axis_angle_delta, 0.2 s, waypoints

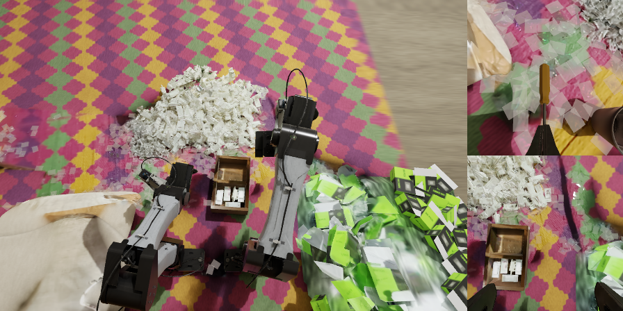R 279 -181 311, 47 -1 -88, 1 -100 2, 92. L 221 193 65, 36 51 -78, 85 -52 5, 2. Camera -95 -44 969, 46 -2 -89, 1 -100 2

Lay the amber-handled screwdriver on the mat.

right position: 0.0 0.0 0.0
left position: -0.9 1.1 -2.5; rotation: 0.83 0.16 -0.54 8.6; gripper: 0.0
